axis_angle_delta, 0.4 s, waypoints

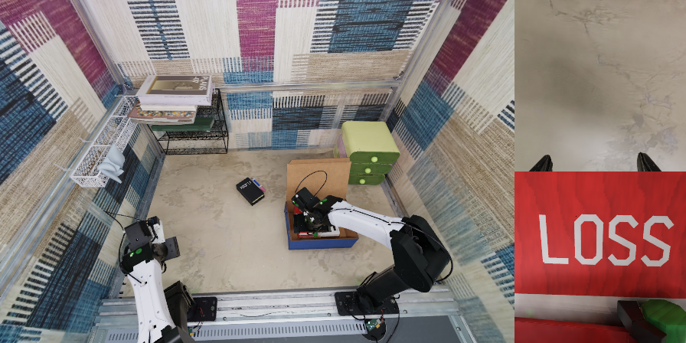R 260 -140 63, 24 2 -97, 1 -100 -2, 79. L 178 384 102, 43 11 -90, 29 -96 2, 61. Camera -109 46 883, 63 0 -78, -3 -100 -3

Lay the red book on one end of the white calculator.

right position: -0.1 -0.3 -0.3; rotation: -0.98 -0.15 0.15 0.7; gripper: 3.8
left position: -0.1 0.4 0.3; rotation: 0.89 -0.33 0.31 1.6; gripper: 6.0
